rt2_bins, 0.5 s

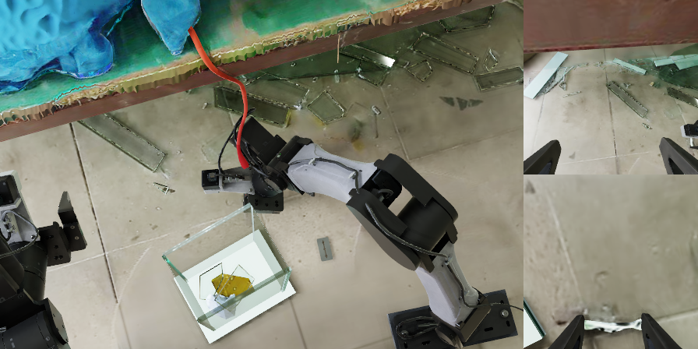R 306 15 16, 2 35 -94, 98 -17 -4, 53. L 272 322 358, 82 -1 -57, -1 -100 1, 92. Camera 11 53 1321, 24 -5 -97, -20 -98 0

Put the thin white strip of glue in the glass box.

0 106 78 218 197 168 63 119 128 128 128 128 128 128 0
